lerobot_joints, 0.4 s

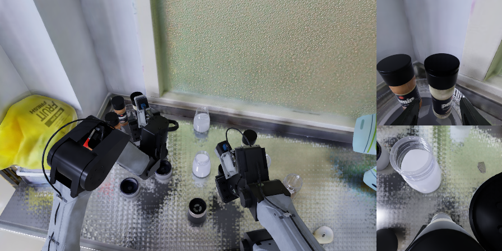R joints 5 47 17 -25 -10 -11, 217 -184 55, 55 21 -81, 33 -94 -2, 37. L joints -37 125 54 56 -52 -11, 464 50 83, 95 28 -16, 28 -96 -1, 53. Camera -139 -46 805, 60 -6 -80, -10 -100 0
{"right_j1.pos": 4.7, "right_j2.pos": 46.8, "right_j3.pos": 17.3, "right_j4.pos": -25.3, "right_j5.pos": -9.8, "right_j6.pos": -11.4, "right_grip.pos": 40, "left_j1.pos": -36.6, "left_j2.pos": 125.4, "left_j3.pos": 54.2, "left_j4.pos": 55.8, "left_j5.pos": -52.0, "left_j6.pos": -11.4, "left_grip.pos": 57}

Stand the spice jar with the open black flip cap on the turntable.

{"right_j1.pos": 4.8, "right_j2.pos": 45.4, "right_j3.pos": 22.9, "right_j4.pos": -29.0, "right_j5.pos": -9.5, "right_j6.pos": -11.3, "right_grip.pos": 0, "left_j1.pos": -36.6, "left_j2.pos": 125.4, "left_j3.pos": 54.2, "left_j4.pos": 55.8, "left_j5.pos": -52.0, "left_j6.pos": -11.4, "left_grip.pos": 58}
